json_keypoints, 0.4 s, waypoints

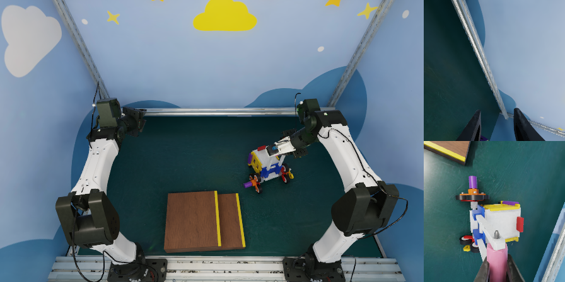R 357 -212 228, 22 36 -91, 87 34 35, 20. L 483 311 295, 84 -26 -47, 42 -22 88, 35. Camera -126 36 892, 63 1 -78, 0 -100 -1
{"right": {"points": [330.8, -254.9, 336.6, 339.9, -218.4, 221.0, 374.6, -205.0, 234.7]}, "left": {"points": [381.9, 343.0, 351.2, 494.7, 305.1, 319.6, 471.8, 317.4, 271.0]}}

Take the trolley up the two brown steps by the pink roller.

{"right": {"points": [228.5, -252.5, 336.1, 261.1, -224.6, 223.6, 279.9, -226.7, 230.4]}, "left": {"points": [381.7, 343.0, 351.2, 494.4, 305.1, 319.4, 471.7, 317.4, 271.2]}}
